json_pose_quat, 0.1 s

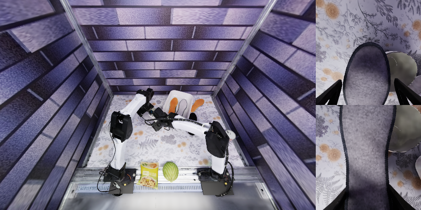R 320 71 96, 35 34 -87, 69 -72 -1, 63. L 422 168 117, 14 14 -98, 70 -71 0, 93. Camera -56 59 798, 64 0 -77, -1 -100 0
{"right": {"position": [0.320, 0.071, 0.096], "rotation": [0.097, -0.898, -0.361, -0.234], "gripper": 0.063}, "left": {"position": [0.422, 0.168, 0.117], "rotation": [0.037, -0.921, -0.376, -0.090], "gripper": 0.093}}

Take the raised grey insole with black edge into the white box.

{"right": {"gripper": 0.059}, "left": {"position": [0.421, 0.187, 0.150], "rotation": [0.031, -0.934, -0.339, -0.110], "gripper": 0.094}}
